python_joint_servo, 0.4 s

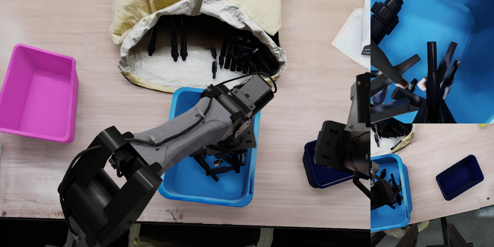R joints 12 76 87 -79 6 17, 273 -189 257, 38 -2 -93, -11 -99 -2, 38. L joints -38 115 85 -50 8 -55, 313 -39 48, 4 -20 -98, 28 -94 20, 15. Camera 54 29 812, 37 6 -93, 16 -99 0
right.servo_j([0.201, 1.318, 1.514, -1.378, 0.104, 0.294])
right.gripper.move(0.038)
left.servo_j([-0.660, 2.011, 1.481, -0.874, 0.147, -0.964])
left.gripper.move(0.015)

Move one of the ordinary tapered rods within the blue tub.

right.servo_j([0.493, 1.616, 1.619, -1.437, 0.260, 1.110])
right.gripper.move(0.037)
left.servo_j([-0.489, 1.814, 1.556, -1.155, 0.128, -0.766])
left.gripper.move(0.000)
